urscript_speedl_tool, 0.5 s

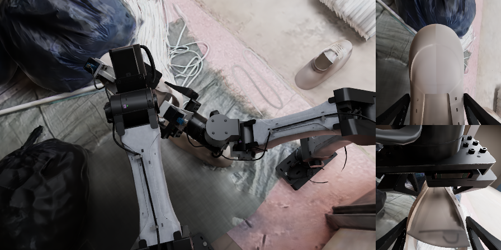R -71 666 277, -81 0 59, 55 -34 76, 89. L -131 649 309, -20 81 55, 55 -37 75, 82. Camera 933, 0 95 30, 100 0 0

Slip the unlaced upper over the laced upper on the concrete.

speedl(in_tool([0.005, -0.001, 0.000, 0.01, 0.01, 0.00]), a=5) # right
rq_move(48) # right
speedl(in_tool([0.000, 0.000, -0.001, 0.00, 0.00, 0.00]), a=5) # left
rq_move(50) # left
